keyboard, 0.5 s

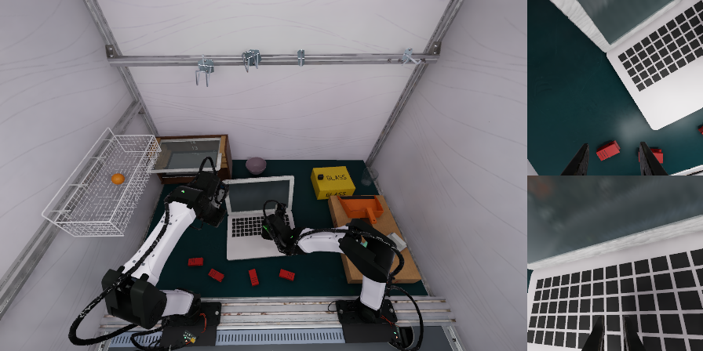R 13 840 453, -33 66 68, 91 42 2, 15. L -182 697 410, 5 95 32, 87 12 -47, 43. Camera 890, 0 75 66, 100 0 0

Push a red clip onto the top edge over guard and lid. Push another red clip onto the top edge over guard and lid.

R> a3 r3 s32 i5 q21 l20 z10 L> a28 f33 s24 k5 q28 l6
